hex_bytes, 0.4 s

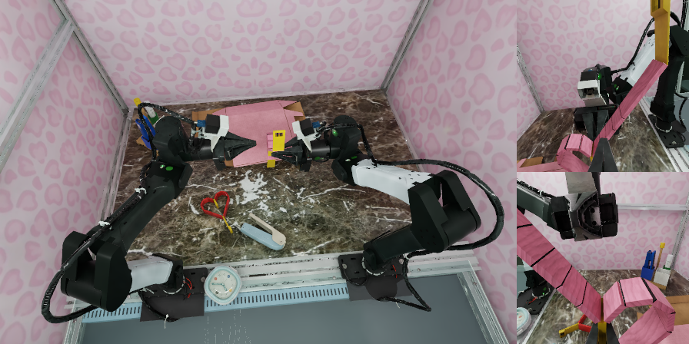R 31 608 432, -100 0 -7, -7 -1 100, 5. L -30 525 401, 100 -4 7, 8 12 -99, 0. Camera 869, -2 85 52, 100 3 0

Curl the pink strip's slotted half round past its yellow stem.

80480B800800800800FFFB1A95E8F17F88087B1FFF
